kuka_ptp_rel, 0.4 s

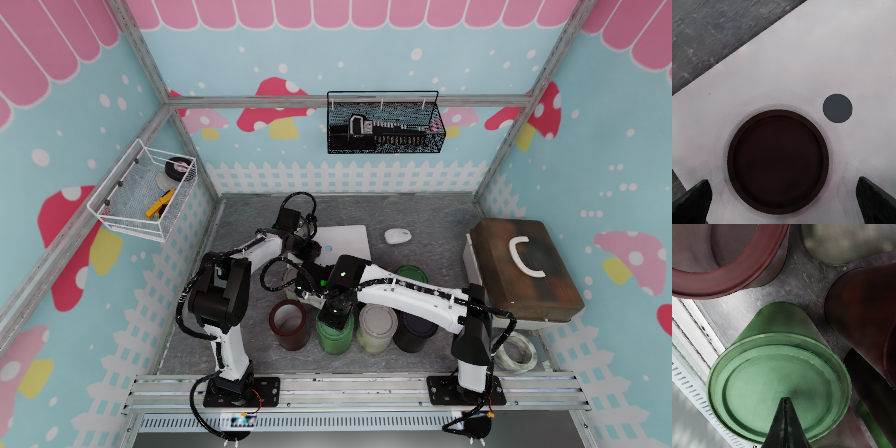R joints 68 110 105 -79 0 1, 148 50 156, 4 8 -100, 92 -40 0, 0. L joints -16 108 72 -22 10 15, 436 151 57, 44 -30 -84, -55 -84 1, 99. Camera -115 47 878, 63 0 -78, -1 -100 0

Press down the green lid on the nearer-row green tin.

R: PTP_REL {A1 -0.01, A2 -1.73, A3 3.60, A4 -1.24, A5 -0.16, A6 -0.02}
L: PTP_REL {A1 -0.16, A2 0.06, A3 0.11, A4 -0.14, A5 -0.32, A6 0.05}
L: GRIP(99.8)
